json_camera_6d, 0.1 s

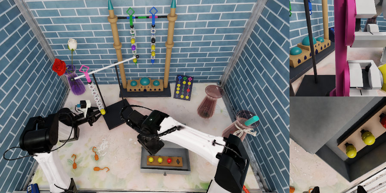R 21 233 708, -4 60 80, 67 61 -42, 43. L -240 77 870, 88 -37 29, 47 65 -60, 20. Camera 847, -3 -65 -76
{"right": {"position": [0.021, 0.233, 0.708], "rotation": [0.739, -0.524, 0.423, 0.673, 0.608, -0.421], "gripper": 0.043}, "left": {"position": [-0.240, 0.077, 0.870], "rotation": [-0.036, -0.662, -0.749, 0.469, 0.650, -0.597], "gripper": 0.020}}

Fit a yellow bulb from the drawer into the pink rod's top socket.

{"right": {"position": [0.024, 0.256, 0.724], "rotation": [0.750, -0.524, 0.404, 0.661, 0.590, -0.464], "gripper": 0.042}, "left": {"position": [-0.240, 0.077, 0.870], "rotation": [-0.036, -0.663, -0.748, 0.469, 0.650, -0.598], "gripper": 0.008}}
